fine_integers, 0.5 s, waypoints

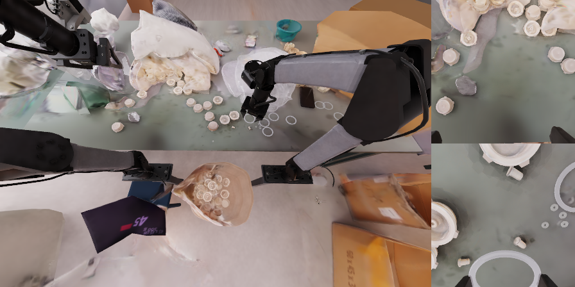R 258 -158 77, 2 1 -100, -42 -91 -2, 55. L 276 356 320, 49 0 -87, 0 -100 0, 92. Camera -90 0 565, 39 1 -92, 2 -100 -1
25821,-15818,7732,-30504,6808,-343,5490,27620,35611,32040,-30400,-27,-7889,9200

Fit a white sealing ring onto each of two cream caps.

25361,1306,7043,-31469,447,15,4865,27617,35608,32043,-30401,-25,-7891,9200
